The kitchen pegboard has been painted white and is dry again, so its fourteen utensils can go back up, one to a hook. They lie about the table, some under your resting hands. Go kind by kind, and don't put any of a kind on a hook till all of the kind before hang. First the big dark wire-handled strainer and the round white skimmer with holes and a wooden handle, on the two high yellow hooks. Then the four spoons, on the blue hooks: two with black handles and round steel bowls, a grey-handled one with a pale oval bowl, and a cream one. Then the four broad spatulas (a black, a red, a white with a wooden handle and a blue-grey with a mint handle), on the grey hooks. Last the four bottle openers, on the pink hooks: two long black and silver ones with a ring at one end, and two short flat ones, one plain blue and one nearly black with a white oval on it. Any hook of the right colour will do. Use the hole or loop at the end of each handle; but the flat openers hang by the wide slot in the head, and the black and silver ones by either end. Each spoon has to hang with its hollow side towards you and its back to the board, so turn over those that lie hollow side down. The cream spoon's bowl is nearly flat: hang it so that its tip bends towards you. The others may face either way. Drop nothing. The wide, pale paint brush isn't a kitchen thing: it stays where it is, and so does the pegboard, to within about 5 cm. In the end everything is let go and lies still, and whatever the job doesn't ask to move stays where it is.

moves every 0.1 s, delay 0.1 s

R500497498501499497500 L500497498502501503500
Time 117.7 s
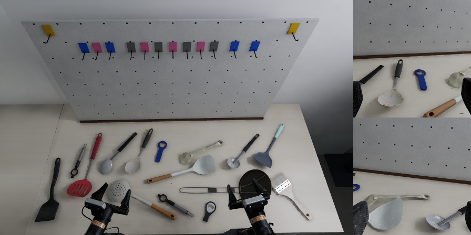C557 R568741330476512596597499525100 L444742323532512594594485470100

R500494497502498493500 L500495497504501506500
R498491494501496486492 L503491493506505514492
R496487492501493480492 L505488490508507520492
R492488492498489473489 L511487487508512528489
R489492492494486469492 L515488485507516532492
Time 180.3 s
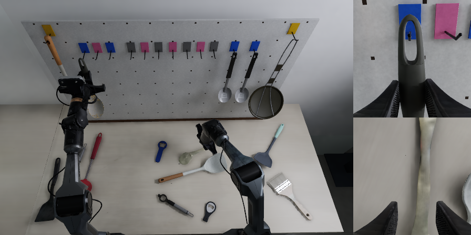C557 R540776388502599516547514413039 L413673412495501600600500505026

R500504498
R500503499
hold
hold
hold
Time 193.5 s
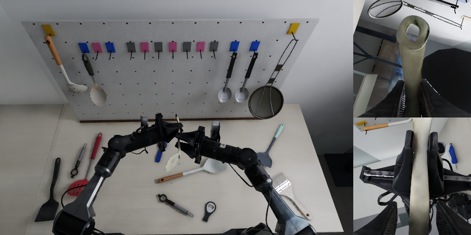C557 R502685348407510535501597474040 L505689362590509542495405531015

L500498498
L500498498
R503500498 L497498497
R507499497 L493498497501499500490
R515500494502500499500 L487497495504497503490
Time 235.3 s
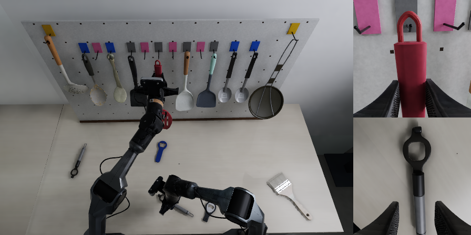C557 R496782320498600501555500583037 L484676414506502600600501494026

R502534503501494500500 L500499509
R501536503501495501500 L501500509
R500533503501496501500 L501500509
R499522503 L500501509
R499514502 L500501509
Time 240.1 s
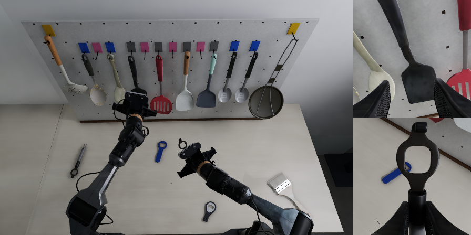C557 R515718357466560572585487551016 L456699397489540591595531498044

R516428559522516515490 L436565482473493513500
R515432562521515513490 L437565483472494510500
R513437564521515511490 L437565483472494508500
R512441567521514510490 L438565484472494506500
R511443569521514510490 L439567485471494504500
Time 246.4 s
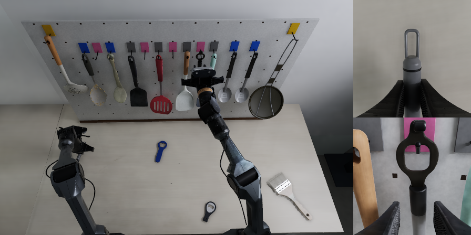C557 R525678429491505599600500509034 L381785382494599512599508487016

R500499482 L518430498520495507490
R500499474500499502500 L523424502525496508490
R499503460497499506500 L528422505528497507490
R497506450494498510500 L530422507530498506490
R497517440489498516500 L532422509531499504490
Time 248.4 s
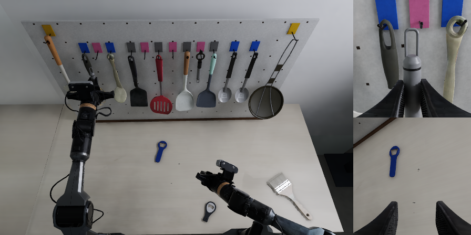C557 R533744332468574558584551482039 L423674408494506600600502506016

R506566440472502489500 L507495517503502499490
R507564443472505486500 L506495511503502499490
R507561451474508482500 L506496507
R508559457475510478500 L506498505
R509550467479510478505 L505498505
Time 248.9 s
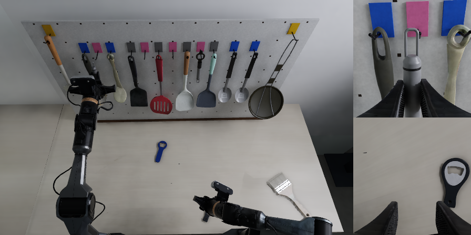C557 R535765312481592533588531465039 L423673412495505600600501505016

R509543474483509479500 L505498504
R507530482488506484500 L505498504
R505521488492503487500 L505499504
R504512492495502491500 L504498502
R503507494497501494500 L502498501
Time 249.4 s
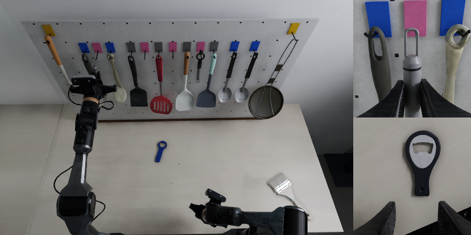C557 R537780305504598517589505454043 L424674413496504600600501504016

R503504494497501496500 L501498500
R503503495498500496500
R503503495498500496500
R503503495498500496500
R503502496498501497500
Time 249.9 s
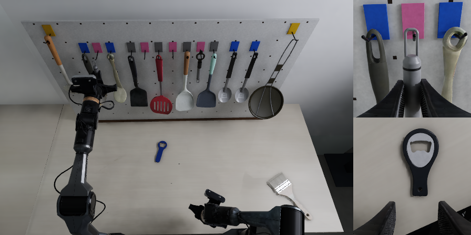C557 R537780304506599516589502454043 L425673413496503600600501504016

R502501498
hold
hold
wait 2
R500505500 L500500502500500502490
R500509500 L500500504500500503490
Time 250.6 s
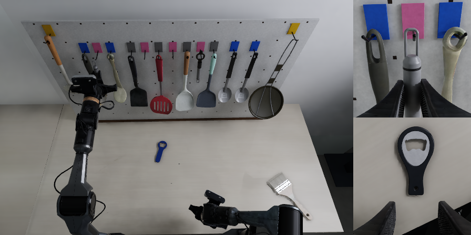C557 R538781303508599515588500453043 L425673413496503600600501504016

R500521501 L500500506500500505490
R501531502500499500500 L500500508500500505490
R501534504 L500501508500500504490
R501532505 L500502508
R501525506 L500502508
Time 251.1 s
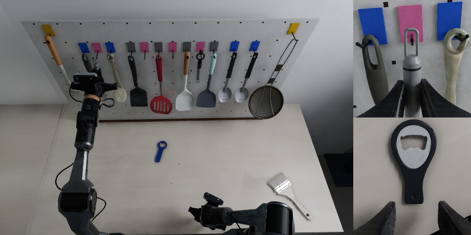C557 R538791303509599514589498454043 L425673416496502600600506504016

R502519505 L500502509
R502513504 L500503510499500499490
R502509503 L500505511
R502506502 L501507512498500496490
R504506502 L501508511498500495490
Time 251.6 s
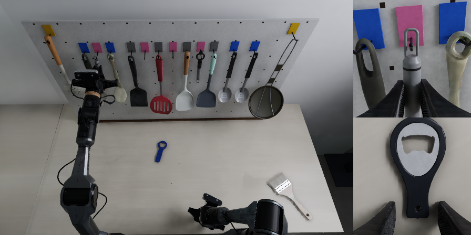C557 R538795304509599514589499453043 L425673420496501600600505504016

R504506502501499501460 L501509507498500496490
R504506502501499501460 L500509503498500497490
R504505502500499500471 L500507501
R500500500500500500480 L500500500500500500490
R500500500500500500480
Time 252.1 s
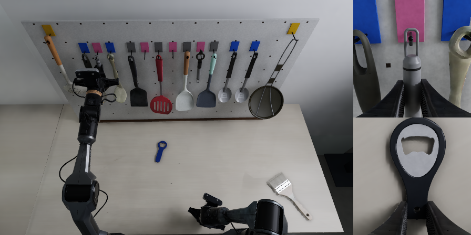C557 R538795304509599514588498453020 L425675422496502600600501504016

R502501500500500499480
hold
R501497501 L500502501
R501493501500500501490 L500503502
R501484501502498504490 L500504503
R500475502504496508490 L500505503
R501466504507493513490 L500504502500500500520
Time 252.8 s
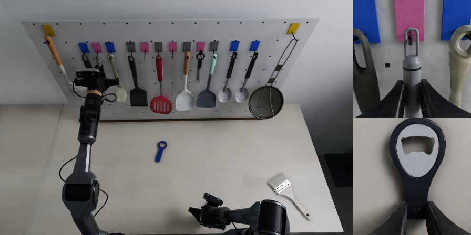C557 R538792305507599515589501454020 L425675423497502600600502503016

R504462505510490515490 L500503501499500500520
R504459509514487518490 L500503501499500500515
R502458513518485520490 L499504501
R499454520521485520490 L499505497
R497451525523486520490 L499505493
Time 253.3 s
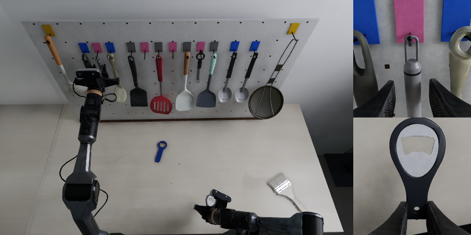C557 R537776308480593529590530467020 L425675423497501600600502503034

R494444533525489517490 L500505483
R491439538527492515490 L501501473
R485432545529494512490 L506504461496500499500
R481425551530495511490 L510510455492500498500
R480422555529496507490 L519528454485501497500
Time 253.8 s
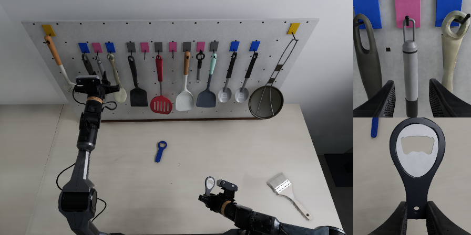C557 R533751324457571555583555492020 L427678412497506600600501503034

R479423557529497503490 L525544455479502497500
R478426559528498499490 L533561461473503498506
R478429560527498496490 L537572466469504499506
R478431561527498494490 L540578471468505500505
R477432562526498493490 L541581473468506501500
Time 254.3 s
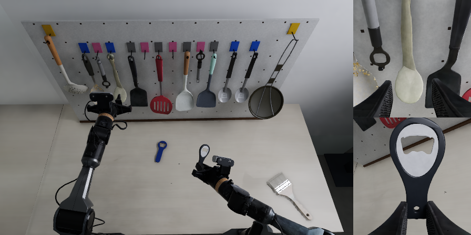C557 R525725346457551575582556510020 L440696399502534594600499498040

R477433563527499491490 L542582476468507502500
R477433563527499490490 L542585478468507504500
R477435564527498488490 L542589480467508506500
R477436565528498486490 L541590480467508507500
R478440567529498484490 L540588482467507507500
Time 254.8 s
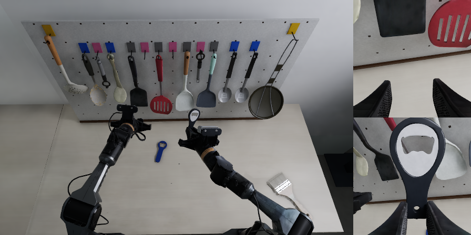C557 R515700372463529588589539525020 L459728392510569571599499488042

R478442568529499482490 L539584483467507507500
R479450566527499482490 L537582485468506507506
R481456563525499483490 L534582485469506507506
R485467554520499487490 L528573487472504506505
R488474546515500491490 L522564489476503506500
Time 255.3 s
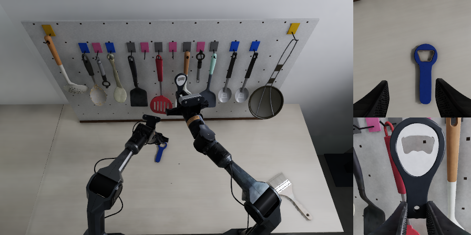C557 R504682401466505594594510533020 L476764388508593535598500479047

R492482532510499494490 L513546491482502504500
R495486522506499497490 L508532493488502503500
R497489512504498499490 L503516494492501502500
R499490506503498500490 L500506494495501501500
R500490501503498500490 L499502494497500501500
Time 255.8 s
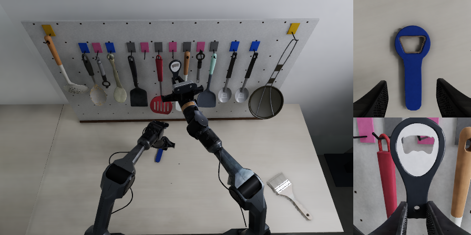C557 R501679414467500595595501533020 L482780387505598517597499477049

R500490499503498500490 L498501494
R500490499503498500490 L498501494
R501490498503498500490 L498501495
R501490498503498500490 L498501495
R501491498503499500490 L499501496
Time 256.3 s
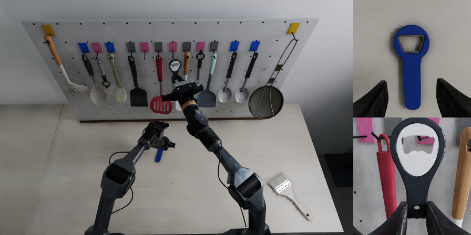C557 R501679414467499594594500533020 L482780387504599516597499477049

R501492498 L499501497
R501494498 L500501498
R501494498
R501495499
R501496499
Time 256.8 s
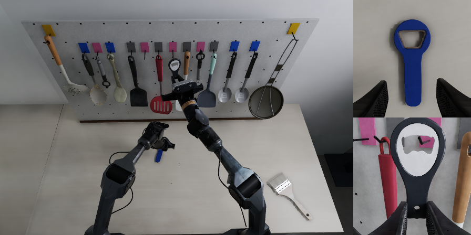C557 R500678414466498594594499534020 L481780386504599515597500477049

R501497499
hold
hold
hold
hold
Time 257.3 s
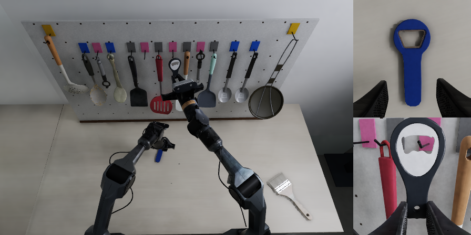C557 R501677414466498594594499534020 L481781386504599515597500477049

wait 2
R500501503 L500503501
R499501507 L501507502
R498501510 L502518504
R496506514 L503527507
R494513517 L503534507
R494515517497500499490 L502535507
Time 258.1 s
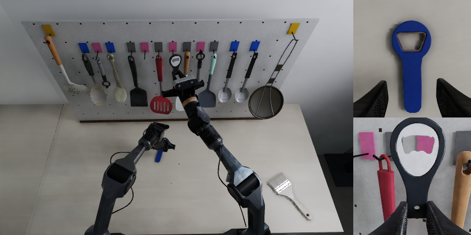C557 R501673415466494594594500534020 L482785387504599515597500476049

R495515516497500499490 L502529506
R496515516497501499490 L502522505
R497515516497501499490 L501515504
R498516516497501499490 L501511503
R498516517497501499490 L500508503
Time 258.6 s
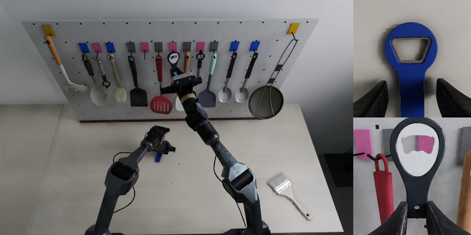C557 R499673420465494594594500535020 L482793388504599514597500476049

R498519522497501498490 L500507502
R499524522496501498490 L500506502500500500460
R500530521495501497490 L500506502500500500460
R500531519495501497490 L500506502500500500466
R500531518495501497490 L500506502500500500470
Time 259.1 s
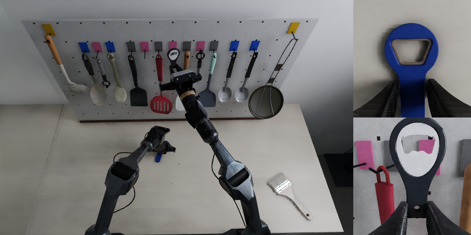C557 R499670421465492593594501535020 L482794388504599514597500476031

R500531518495501497490 L500500502500500500470
R500531518495501497490 L500495502500500500470
R500531518495501497490 L500495501
R500531519495501497490 L499496501
R500531519495501497490 L499496500
